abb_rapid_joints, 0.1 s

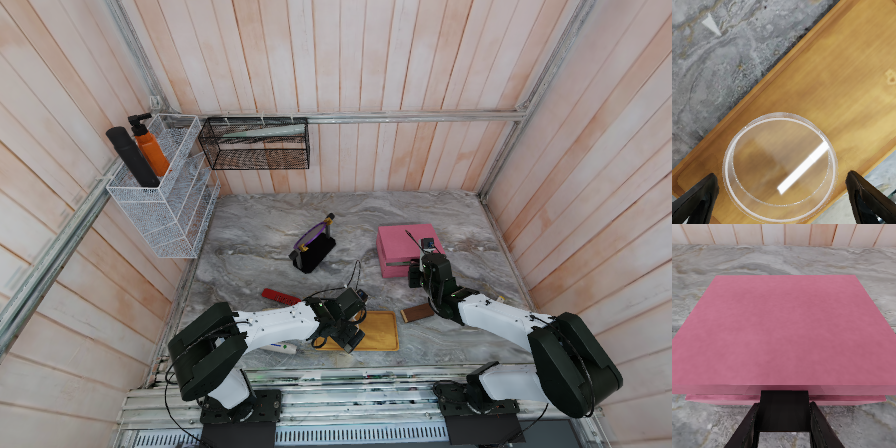R joints 24 77 30 11 18 12, 354 -204 109, 83 3 -56, 4 -100 0, 34. L joints -58 90 48 -27 -4 -12, 185 34 42, 24 -25 -94, -71 -70 1, 92. Camera -115 59 895, 63 -1 -78, -3 -100 -1
T_ROB_R: MoveAbsJ [23.7,77.2,30.4,11.3,17.8,12.0], vmax, fine, tool0;
T_ROB_R: g_MoveTo 33.9;
T_ROB_L: MoveAbsJ [-57.7,90.2,47.9,-27.2,-4.2,-11.6], vmax, fine, tool0;
T_ROB_L: g_MoveTo 92.0;

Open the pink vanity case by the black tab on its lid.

T_ROB_R: MoveAbsJ [23.0,73.9,38.9,0.4,17.3,11.3], vmax, fine, tool0;
T_ROB_R: g_MoveTo 30.2;
T_ROB_L: MoveAbsJ [-57.7,90.5,48.0,-27.1,-4.3,-11.8], vmax, fine, tool0;
T_ROB_L: g_MoveTo 92.2;
